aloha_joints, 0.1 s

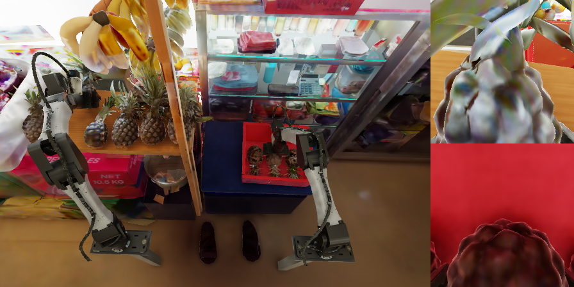R joints 10 165 119 -38 1 11, 506 -284 442, 11 0 -99, -2 -100 0, 93. L joints 26 116 104 -31 15 15, 524 575 837, 76 7 -65, 8 -100 -1, 88. Camera -154 16 1555, 55 2 -84, 3 -100 0
[0.449, 2.025, 1.822, -0.543, 0.270, 0.263, 0.94, 0.173, 2.882, 2.075, -0.658, 0.024, 0.194, 1.00]

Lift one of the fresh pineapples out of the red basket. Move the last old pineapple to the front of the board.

[0.449, 2.047, 1.846, -0.527, 0.261, 0.247, 0.94, 0.168, 2.883, 2.072, -0.639, 0.021, 0.179, 1.00]
